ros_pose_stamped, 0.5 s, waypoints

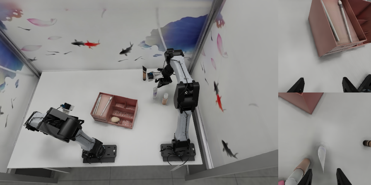R 373 -130 164, -9 41 -91, 96 26 3, 40. L 161 347 113, 46 -61 -64, -50 -78 38, 60. Camera -191 -20 990, 52 1 -85, -2 -100 -2
right_pose: {position: {x: 0.3729, y: -0.1295, z: 0.1635}, orientation: {x: -0.590, y: -0.778, z: -0.141, w: 0.162}}
right_gripper: {position: 0.0397}
left_pose: {position: {x: 0.1608, y: 0.3471, z: 0.1132}, orientation: {x: 0.888, y: -0.181, z: 0.317, w: 0.279}}
left_gripper: {position: 0.0600}

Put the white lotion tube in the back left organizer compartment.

right_pose: {position: {x: 0.3734, y: -0.1371, z: 0.1658}, orientation: {x: -0.607, y: -0.758, z: -0.150, w: 0.188}}
right_gripper: {position: 0.0393}
left_pose: {position: {x: 0.1607, y: 0.3470, z: 0.1132}, orientation: {x: 0.888, y: -0.182, z: 0.317, w: 0.279}}
left_gripper: {position: 0.0601}
